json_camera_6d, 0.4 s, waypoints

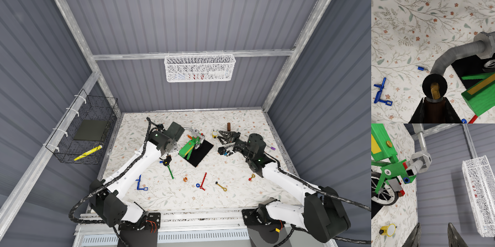R 180 59 803, -71 -44 54, 8 -83 -56, 34. L -100 127 788, -13 20 97, 95 -27 18, 23. Camera 898, -1 -64 -77
{"right": {"position": [0.180, 0.059, 0.803], "rotation": [-0.694, 0.354, -0.627, 0.083, -0.826, -0.558], "gripper": 0.034}, "left": {"position": [-0.100, 0.127, 0.788], "rotation": [-0.295, -0.943, 0.154, 0.947, -0.267, 0.178], "gripper": 0.023}}

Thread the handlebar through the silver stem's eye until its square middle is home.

{"right": {"position": [0.180, 0.059, 0.803], "rotation": [-0.694, 0.353, -0.627, 0.083, -0.827, -0.556], "gripper": 0.034}, "left": {"position": [-0.099, 0.128, 0.782], "rotation": [-0.307, -0.943, 0.129, 0.939, -0.278, 0.202], "gripper": 0.000}}
